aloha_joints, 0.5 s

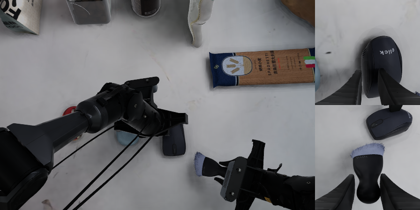R joints 15 72 -9 -92 -28 38, 165 -148 73, 31 57 -76, 94 -28 18, 28. L joints -44 115 -67 -26 36 -24, 264 -12 41, 0 -35 -94, 4 -94 35, 19. Camera 20 -10 987, 31 1 -95, 3 -100 0
[-0.772, 2.007, -1.171, -0.457, 0.634, -0.423, 0.19, 0.254, 1.264, -0.150, -1.603, -0.486, 0.658, 0.28]

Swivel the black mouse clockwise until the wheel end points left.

[-0.773, 2.014, -1.169, -0.480, 0.612, -0.398, 0.18, 0.254, 1.264, -0.150, -1.603, -0.486, 0.658, 0.00]
